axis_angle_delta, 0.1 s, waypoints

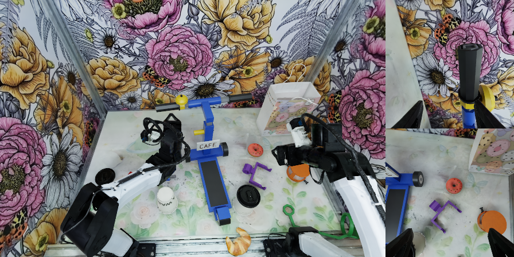R 275 -282 263, 66 12 -74, 18 -98 -1, 94. L 424 143 261, 99 9 -11, 12 -10 99, 65. Camera -109 72 860, 64 -2 -77, -3 -100 0

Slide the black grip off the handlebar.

right position: 0.0 0.0 -0.1; rotation: -0.09 0.85 0.51 0.4
left position: 0.5 0.3 2.9; rotation: -0.54 -0.71 0.46 9.8; gripper: 6.6
